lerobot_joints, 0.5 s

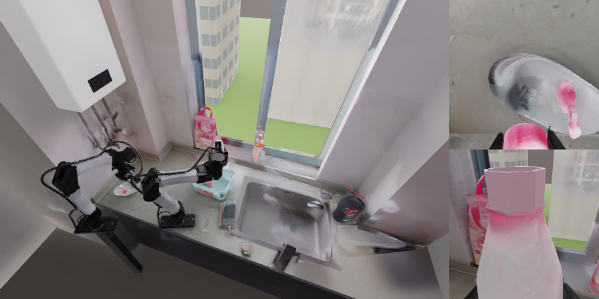R joints -71 70 54 7 -65 -6, 249 -484 353, 99 -9 -6, -10 -100 -2, 58. L joints -34 89 67 -63 -5 89, 251 83 123, 14 3 -99, -83 54 -10, 31. Camera -594 -474 1165, 72 -4 -70, -5 -100 0
{"right_j1.pos": -71.2, "right_j2.pos": 69.6, "right_j3.pos": 54.0, "right_j4.pos": 6.6, "right_j5.pos": -65.0, "right_j6.pos": -6.4, "right_grip.pos": 64, "left_j1.pos": -33.7, "left_j2.pos": 89.1, "left_j3.pos": 67.3, "left_j4.pos": -62.8, "left_j5.pos": -5.3, "left_j6.pos": 89.5, "left_grip.pos": 34}

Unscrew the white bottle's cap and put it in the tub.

{"right_j1.pos": -71.7, "right_j2.pos": 70.9, "right_j3.pos": 54.1, "right_j4.pos": 6.6, "right_j5.pos": -66.5, "right_j6.pos": -5.9, "right_grip.pos": 20, "left_j1.pos": -33.7, "left_j2.pos": 87.9, "left_j3.pos": 66.2, "left_j4.pos": -62.3, "left_j5.pos": -6.6, "left_j6.pos": 92.2, "left_grip.pos": 0}
